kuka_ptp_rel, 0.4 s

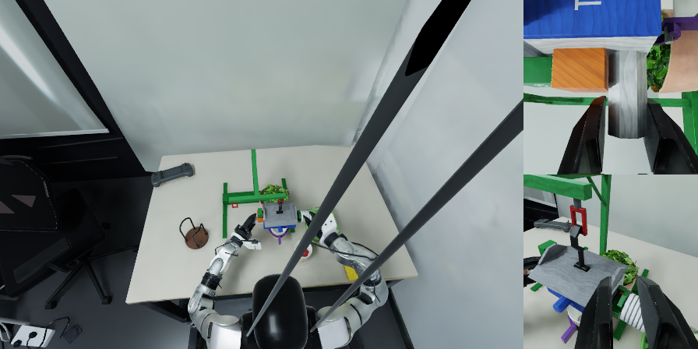R joints -44 -63 -18 -29 99 67 -24, 323 -131 300, 87 45 -20, 47 -88 8, 18. L joints -36 38 -23 1 45 -11 -6, 394 50 180, 80 -60 5, 5 -2 -100, 24. Camera -59 41 1023, 62 -3 -78, -6 -100 -1

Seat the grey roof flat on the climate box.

R: GRIP(18.9)
L: PTP_REL {A1 0.06, A2 -0.07, A3 0.04, A4 0.02, A5 0.11, A6 -0.01, A7 0.03}
L: GRIP(0.0)
